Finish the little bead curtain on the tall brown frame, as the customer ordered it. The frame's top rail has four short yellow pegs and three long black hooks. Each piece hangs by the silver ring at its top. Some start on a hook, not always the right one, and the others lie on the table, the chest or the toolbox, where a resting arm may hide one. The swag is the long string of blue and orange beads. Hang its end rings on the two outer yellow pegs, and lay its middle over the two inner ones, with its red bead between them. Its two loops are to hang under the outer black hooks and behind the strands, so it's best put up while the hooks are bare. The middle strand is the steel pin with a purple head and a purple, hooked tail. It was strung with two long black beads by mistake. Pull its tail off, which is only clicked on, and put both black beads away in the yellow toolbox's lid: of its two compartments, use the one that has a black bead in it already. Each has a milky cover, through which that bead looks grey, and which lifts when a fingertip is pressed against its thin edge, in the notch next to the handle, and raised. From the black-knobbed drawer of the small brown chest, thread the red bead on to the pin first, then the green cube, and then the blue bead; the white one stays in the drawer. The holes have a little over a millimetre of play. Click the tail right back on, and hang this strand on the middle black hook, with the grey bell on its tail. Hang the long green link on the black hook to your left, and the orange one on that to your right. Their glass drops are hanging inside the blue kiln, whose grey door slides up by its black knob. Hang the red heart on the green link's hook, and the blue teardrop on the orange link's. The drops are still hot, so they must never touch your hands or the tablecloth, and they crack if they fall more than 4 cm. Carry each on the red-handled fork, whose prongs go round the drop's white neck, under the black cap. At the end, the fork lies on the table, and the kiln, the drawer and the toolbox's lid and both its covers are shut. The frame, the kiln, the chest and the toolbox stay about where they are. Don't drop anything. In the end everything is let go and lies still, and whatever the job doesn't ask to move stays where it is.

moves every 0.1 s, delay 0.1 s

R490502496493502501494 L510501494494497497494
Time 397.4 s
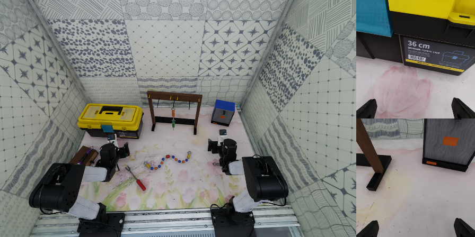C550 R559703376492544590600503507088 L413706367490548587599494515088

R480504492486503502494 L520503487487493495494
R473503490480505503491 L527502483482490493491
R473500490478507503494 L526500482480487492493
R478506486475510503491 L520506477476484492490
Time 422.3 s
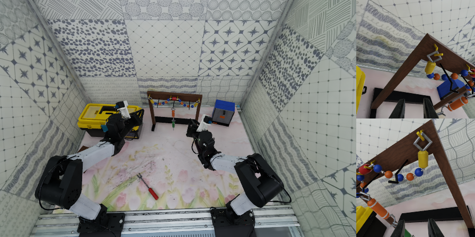C550 R519667384479504598587547516027 L449659393540513591577441474022

R480509509506513486500 L486498501488506509500
R479508509506513486507 L484500501487506510500
R479509508506514486507 L484502500486507510500
R479509508505513487500 L484504501486506510500
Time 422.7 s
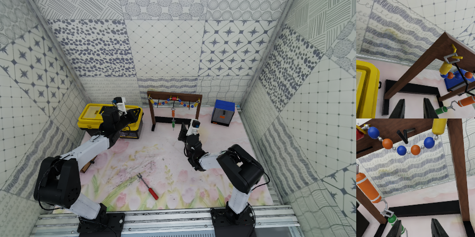C550 R510677385489506599594532509035 L444659396541528587580444480022

R478514507504513486500 L484509501485506510495
R478515507504514485500 L485517501483507510495
R479514507504513486500 L485518500483507510500
R477518505503513485500 L484517500483506510500
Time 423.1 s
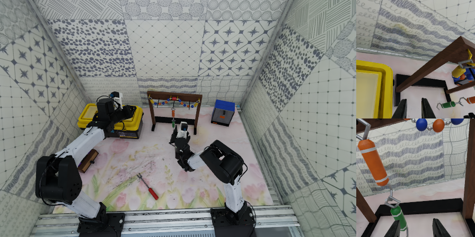C550 R501685386499505600598518501037 L438659399541542581584449484018

R476519505502513485500 L483514499483506510500
R477518505502512486500 L485512498484506509500
R487510502501509490500 L481514498481507510495
R497502501501507494500 L478516498479507511495
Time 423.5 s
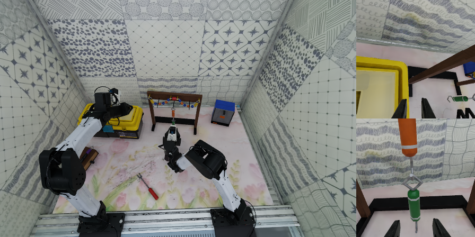C550 R492693388508503600600504492037 L432662402538556573588454489017

R502496501502505497500 L474518499477507512493
R500495502502503499500 L473520496475507512500
R499497502 L475522492475507512500
R498498502 L477522488476506511500
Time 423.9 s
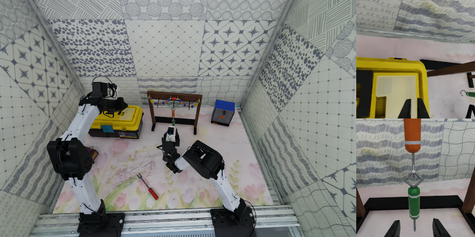C550 R493692388512501599599501488037 L424664407535571561592462493008

R498499501 L484521482480505509500
L486520481482504507500
L488518482484503506500
L490513487488503504500
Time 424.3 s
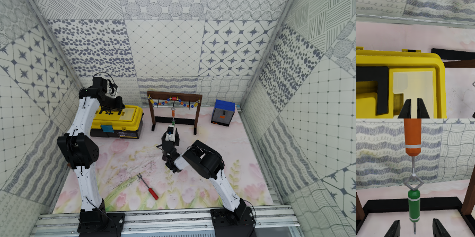C550 R493692388513501599599500487037 L420668407531582548595468495008

L492513487490502503500
L494513487492502502500
L496510490494501502500
L497510493496501501500
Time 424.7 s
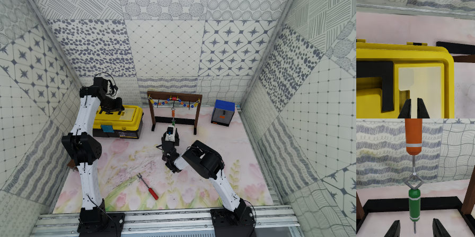C550 R492692388513501599599500487037 L418671406529586542595470495008

L499513493496501501500
L500513493497501500500
L500504495
L500493497
